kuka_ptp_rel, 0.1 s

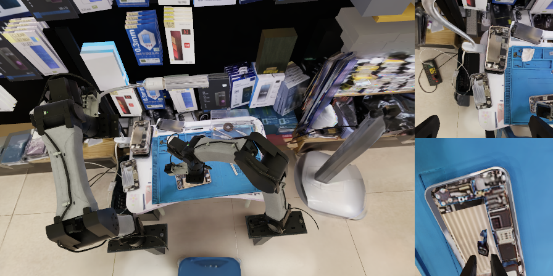R joints 53 108 70 -48 -1 -30, 204 30 24, 1 6 -100, 99 -13 0, 16. L joints 13 78 98 -84 7 10, 277 296 302, 44 -1 -90, 2 -100 3, 92. Camera -151 -7 920, 51 -3 -86, -9 -100 -2

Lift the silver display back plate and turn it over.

R: PTP_REL {A1 0.01, A2 -0.69, A3 1.05, A4 -1.72, A5 -0.01, A6 0.02}
R: GRIP(24.6)
